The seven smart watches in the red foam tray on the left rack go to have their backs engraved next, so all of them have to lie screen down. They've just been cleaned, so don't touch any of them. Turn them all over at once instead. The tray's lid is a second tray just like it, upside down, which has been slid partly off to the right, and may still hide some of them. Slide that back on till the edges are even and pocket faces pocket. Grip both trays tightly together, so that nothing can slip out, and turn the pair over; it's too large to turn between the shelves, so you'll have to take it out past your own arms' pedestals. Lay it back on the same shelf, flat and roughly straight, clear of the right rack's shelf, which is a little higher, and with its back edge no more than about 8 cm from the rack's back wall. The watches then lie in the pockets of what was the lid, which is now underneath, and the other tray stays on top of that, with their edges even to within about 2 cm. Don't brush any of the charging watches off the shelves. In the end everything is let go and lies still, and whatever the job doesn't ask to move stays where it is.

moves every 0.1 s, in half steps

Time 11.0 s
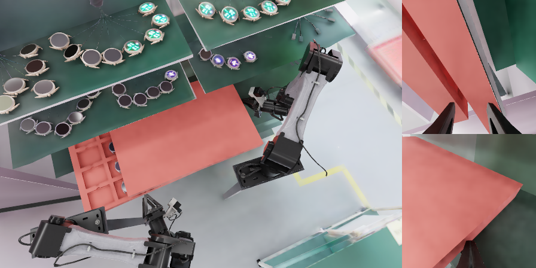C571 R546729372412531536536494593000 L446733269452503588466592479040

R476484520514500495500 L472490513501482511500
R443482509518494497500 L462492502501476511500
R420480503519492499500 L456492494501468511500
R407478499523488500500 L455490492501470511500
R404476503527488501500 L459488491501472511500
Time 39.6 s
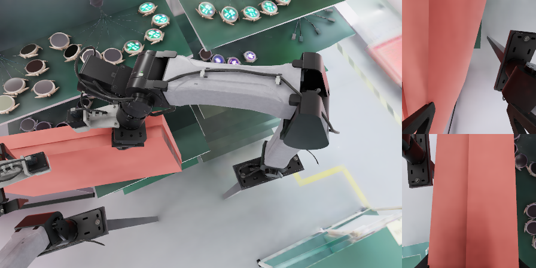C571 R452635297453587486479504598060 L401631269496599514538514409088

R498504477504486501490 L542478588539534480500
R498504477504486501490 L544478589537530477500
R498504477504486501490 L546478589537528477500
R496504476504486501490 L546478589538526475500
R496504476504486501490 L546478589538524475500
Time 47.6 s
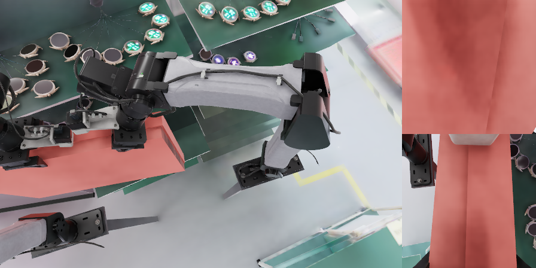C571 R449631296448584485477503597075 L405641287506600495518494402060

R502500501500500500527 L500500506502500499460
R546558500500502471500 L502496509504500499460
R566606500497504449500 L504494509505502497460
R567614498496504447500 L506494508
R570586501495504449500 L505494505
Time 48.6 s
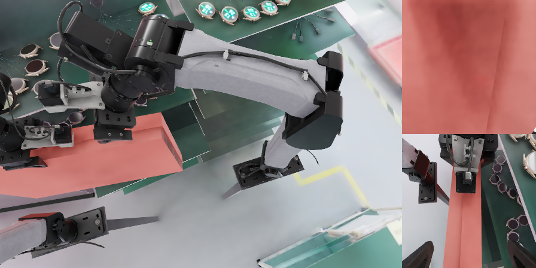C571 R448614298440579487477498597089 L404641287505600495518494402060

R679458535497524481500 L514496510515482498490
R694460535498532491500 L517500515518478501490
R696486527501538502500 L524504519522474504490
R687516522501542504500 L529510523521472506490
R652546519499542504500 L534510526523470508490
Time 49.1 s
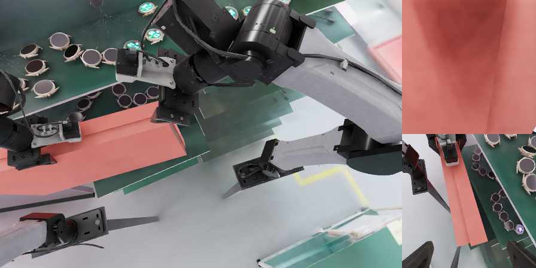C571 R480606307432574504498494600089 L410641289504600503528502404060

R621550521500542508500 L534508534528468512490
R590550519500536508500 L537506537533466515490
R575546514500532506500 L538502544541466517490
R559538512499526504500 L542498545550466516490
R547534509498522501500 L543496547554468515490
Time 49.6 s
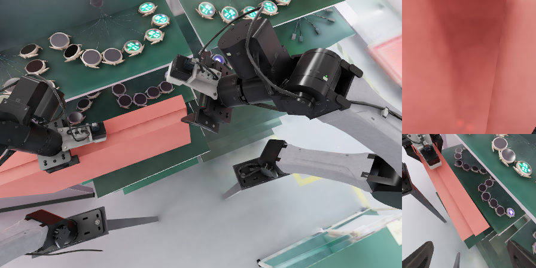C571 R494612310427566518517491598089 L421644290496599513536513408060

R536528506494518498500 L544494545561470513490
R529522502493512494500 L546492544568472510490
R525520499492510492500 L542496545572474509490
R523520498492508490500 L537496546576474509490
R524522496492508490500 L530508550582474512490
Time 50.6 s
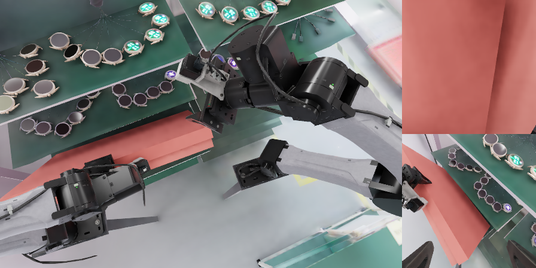C571 R497614311428565522523492597089 L436666283477582552529557423060

R510514494496500493500 L497500572608488513490
R505506495 L500490568611494512490
L505482564612500508490
L506474555610508507490
R496496499 L511462551604512508490
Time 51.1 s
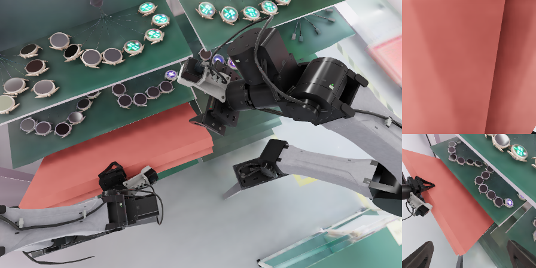C571 R499616311430568521523493597089 L436681284469562572522578441060

R496496499 L518452548599516509490
R496496501 L514446545593520517490
R496496501 L513442543586524526490
R498496501 L521444543580526526490
R498496501 L526448542576528527490
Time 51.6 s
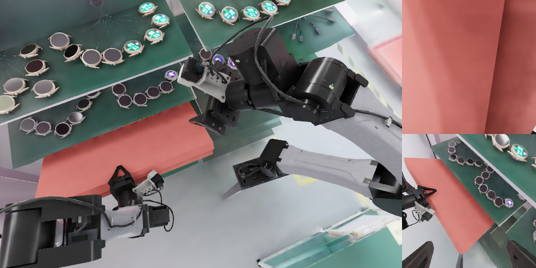C571 R499616311430568521523493597089 L438690284463546581517589457060

R498496501 L527452538573532530490
R498496501 L525454536569536536490
R498496501 L523458531561538542490
R498496501 L524462527556540544490
R498496501 L522468525549540547490
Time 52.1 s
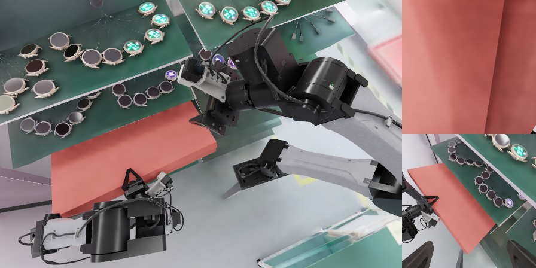C571 R499616311430568521523493597089 L442701285457532584515595472060

R498496501 L519472522544540550490
R498494501 L511476520541538553490
R498496501 L507478519539536554490
R498494501 L503482518537534556490
R498494501 L502482515532532557490
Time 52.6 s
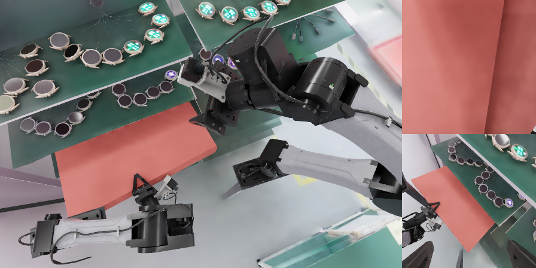C571 R499616311430568521523493597089 L443716284452517586512598487060

R498496501 L505482514528534555490
R499494502 L508480510523534558490
R500494500 L508484510518534557490
R498496499 L509490511512532555490
L507490512506530554490
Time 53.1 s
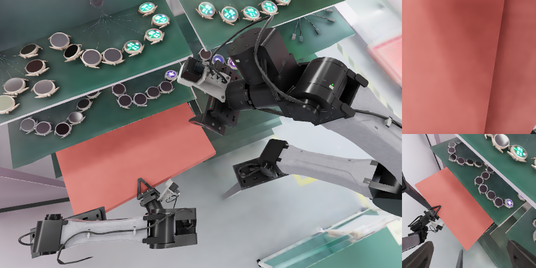C571 R499616311430568521523493597089 L443728283452506587505600496060

L505490514502528552490
L508500510505524526490
L512514508508522502490
L510508509506522502490
L508502508505522504490
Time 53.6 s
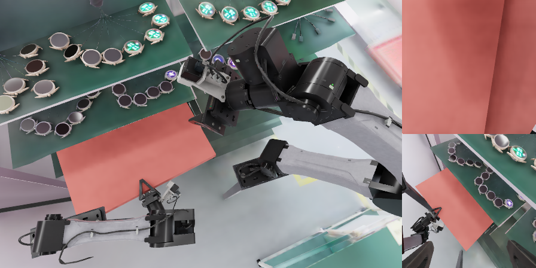C571 R499616311429567521523493597089 L443732283452502588502600498060

L508500508503522503490
L508498508503522503490
L508498508503522503490
L508498508503522503490
L508498508503520503490
L510498509503518503490
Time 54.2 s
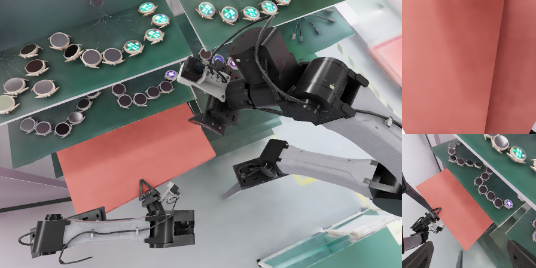C571 R498615311429567522523493597089 L443733283454502589502600499060

L510496509503516503490
L510496509501514502490
L510496509501512502490
L510496509501510504490
L509496507499508504490
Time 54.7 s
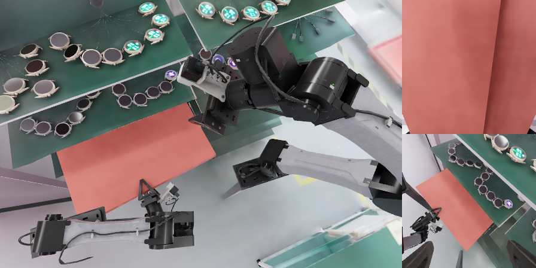C571 R498615311429567522523493597089 L443733283458501591502600500060

L509496507499506504490
L509496507
L507498504
L507498504
L509480505498506516490
L511464507498510529490
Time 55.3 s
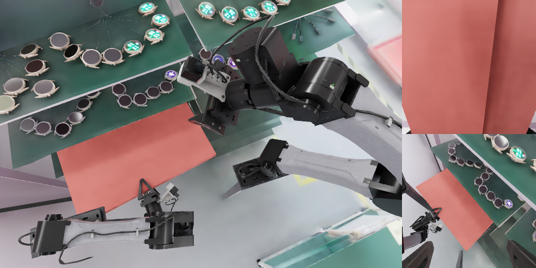C571 R498615311429567522523493597089 L444733284461500592502600500060

L511468507497514526490
L507472504497514524490
L499476502499508520460
L488474499499502520460
L477474494499492520460
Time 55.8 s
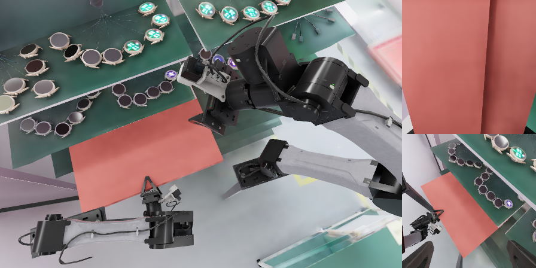C571 R498615311429567522523493597089 L448733287476500597501600500059

L467474491499486520490
L470474490499482520490
L472472490500480521490
L472486488499476510490
L471500486500474500490
L471500486500474500490
L471498486500474500490
L469498485499474502490
L469498485499474502490
L469498485499474502490
L468498487499474502490
L468498487499474502490
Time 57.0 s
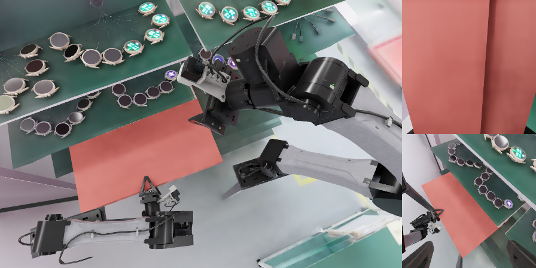C571 R498615311429567522523493597089 L448733287478500597501600500059

L468498487499474502490
L468498487499476502490
L468498489499476502490
L466498489499478502490
L465498490499478502490
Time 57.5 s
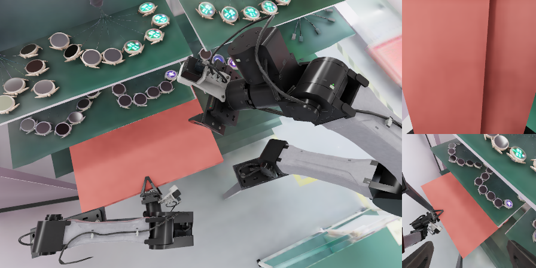C571 R498615311429567522523493597089 L448733286477500597501600500059

L465498490499478502490
L467500491500478500490
L467500491500480500490
L469500492500480500490
L471498494500482500490
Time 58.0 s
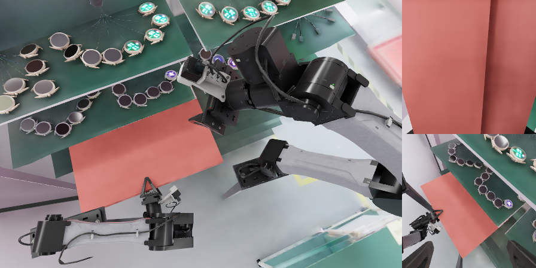C571 R498615311429567522523493597089 L448733286476500597501600500059

L472498496500482500490
L474498495500484500490
L476498496500486500490
L478498498500488500490
L485498500500492500490
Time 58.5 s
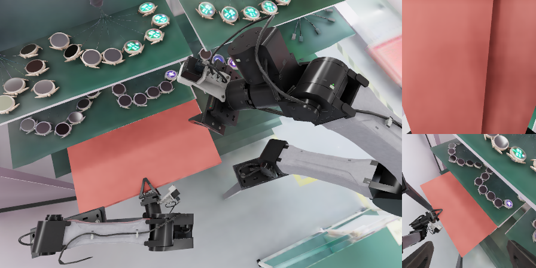C571 R498615311429567522523493597089 L446733285472501596501600500059

L488498499500494500490
L489498501
L491498502
hold
L503500503
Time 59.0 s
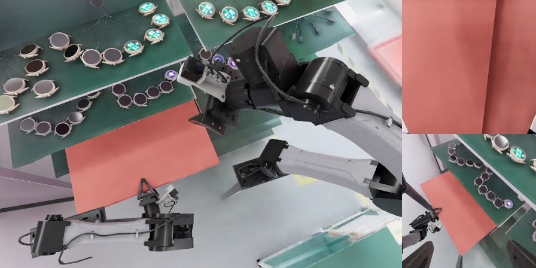C571 R498615311429567522523493597089 L444733284468501595501600500059

L505500504
L505500504
L505498504500502500531
L505498504500502500531
L505500504500504500525
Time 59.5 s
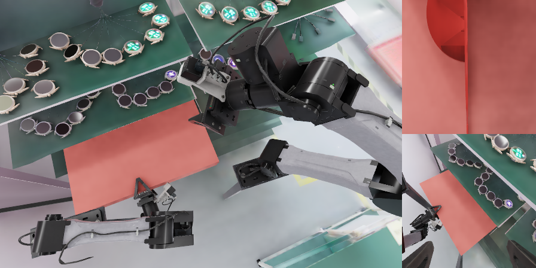C571 R498615311429567522523493597089 L440732284461500592500600500088

L532502505501518498500
L536504506501520498500
L534502505500520500500
L533502507500520500500
L532500498500518500500
L530498490500518500500
L524498465500516500500
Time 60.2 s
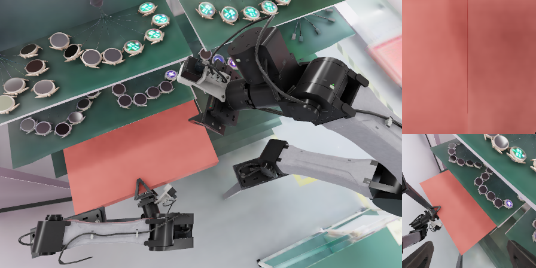C571 R498615311429567522523493597089 L442732283463500593501600500089

L517498447500512500500
L505498431500506500500
L491498421
L481498426
L475498431500494500500
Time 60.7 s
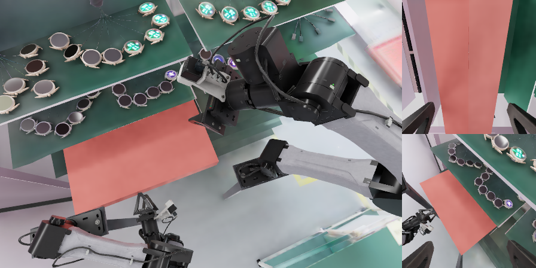C571 R498615311429567522523493597089 L443732269471500596501600500089

L476498450500492500500
L479498463500492500500
L487498480500494500500
L494498490
L499498496
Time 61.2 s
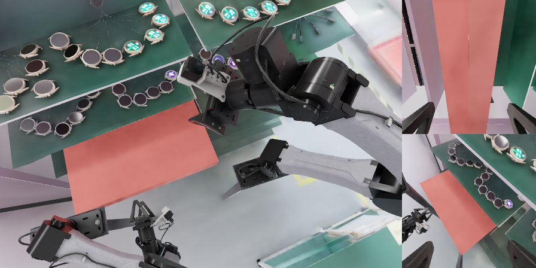C571 R498615311429567522523493597089 L440732264467500594501600500089

L502498499
L504498499
L506498500
L504498499
L504498499
L504498499
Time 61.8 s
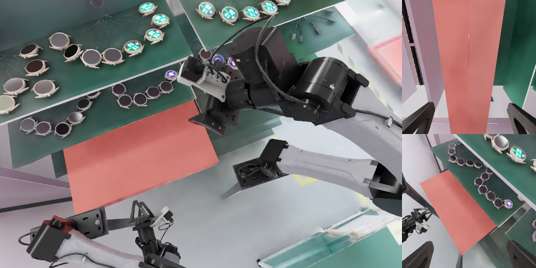C571 R498615311429567522523493597089 L440732263467500594501600500089

L504498501
L504498501
L504498501
L504498501
L504498501
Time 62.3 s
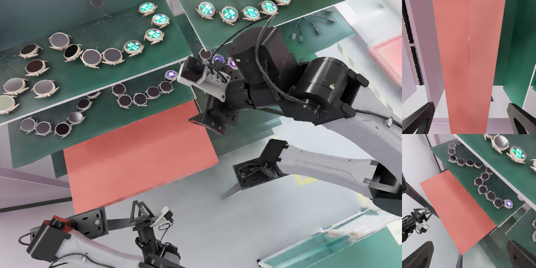C571 R498615311429567522523493597089 L440732263467501594501600500089

hold
hold
hold
hold
hold
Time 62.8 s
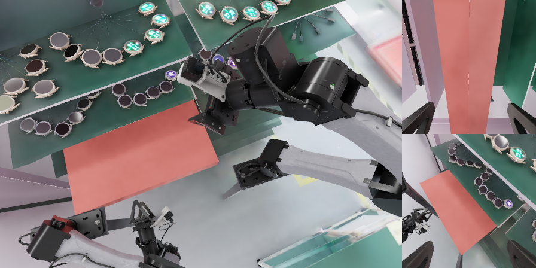C571 R498615311429567522523493597089 L440732263467501594501600500089

hold
hold
hold
